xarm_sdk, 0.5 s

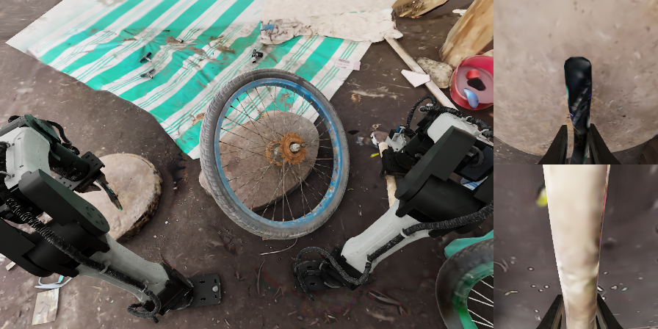R 242 -438 44, -4 3 -100, -25 -97 -2, 29. L 300 404 112, -1 -3 -100, 67 -74 2, 21. Camera 7 2 711, 45 -2 -90, -12 -99 -4
right.set_servo_cartesian([242.5, -437.8, 43.8, -179.0, 2.9, -14.6])
right.set_gripper_position(261)
left.set_servo_cartesian([300.3, 403.8, 111.7, 178.8, 1.5, 42.2])
left.set_gripper_position(189)

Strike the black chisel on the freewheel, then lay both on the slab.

right.set_servo_cartesian([249.5, -439.9, 95.9, -179.8, -1.7, -14.6])
right.set_gripper_position(0)
left.set_servo_cartesian([294.6, 398.6, 161.5, 180.3, -1.5, 43.3])
left.set_gripper_position(0)
